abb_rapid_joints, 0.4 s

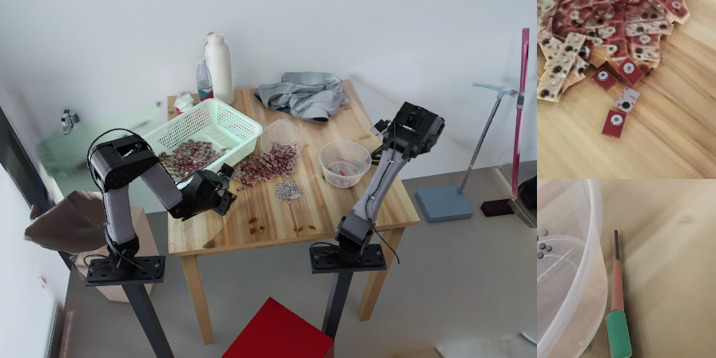R joints -41 135 99 -76 -48 -100, 364 -457 42, 31 74 -60, 79 -55 -26, 31. L joints -57 98 25 38 -14 -9, 243 21 25, 63 -52 -57, -65 -76 -2, 30. Camera -654 -44 1064, 68 -4 -73, -6 -100 0
T_ROB_R: MoveAbsJ [-41.0,135.1,99.0,-76.2,-48.4,-100.0], vmax, fine, tool0;
T_ROB_R: g_MoveTo 30.5;
T_ROB_L: MoveAbsJ [-56.8,98.3,24.7,38.1,-13.9,-9.2], vmax, fine, tool0;
T_ROB_L: g_MoveTo 29.6;

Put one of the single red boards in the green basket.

T_ROB_R: g_MoveTo 30.8;
T_ROB_L: MoveAbsJ [-56.7,98.3,24.2,42.8,-13.3,-8.7], vmax, fine, tool0;
T_ROB_L: g_MoveTo 28.6;
